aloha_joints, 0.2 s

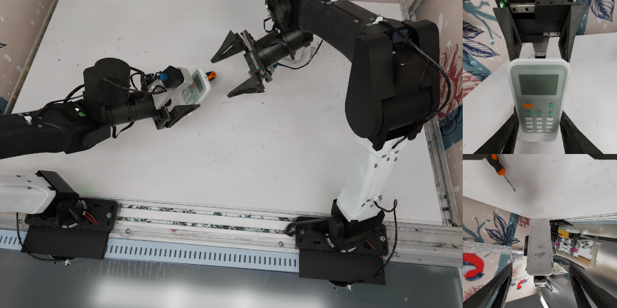R joints 23 113 90 -65 -63 77, 289 -20 173, -34 83 -45, -85 -47 -24, 81. L joints -36 70 23 22 17 23, 258 55 137, 53 -75 -40, -85 -47 -25, 55. Camera -112 -70 700, 39 3 -92, 8 -100 0
[-0.631, 1.225, 0.408, 0.392, 0.295, 0.399, 0.59, 0.403, 1.977, 1.565, -1.126, -1.103, 1.338, 0.87]

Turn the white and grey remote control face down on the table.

[-0.635, 1.217, 0.401, 0.397, 0.287, 0.396, 0.43, 0.403, 1.977, 1.565, -1.126, -1.103, 1.338, 0.86]
